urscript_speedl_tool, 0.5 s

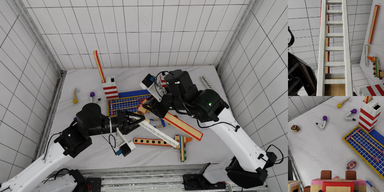R 14 559 338, -69 64 34, 52 10 85, 31. L -12 581 274, 96 18 23, -18 98 -1, 31. Camera 933, 0 83 55, 100 0 0

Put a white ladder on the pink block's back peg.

speedl(in_tool([0.001, -0.001, -0.001, 0.00, 0.00, 0.00]), a=5) # right
rq_move(255) # right
speedl(in_tool([0.000, 0.000, 0.000, 0.00, 0.00, 0.00]), a=5) # left
rq_move(255) # left
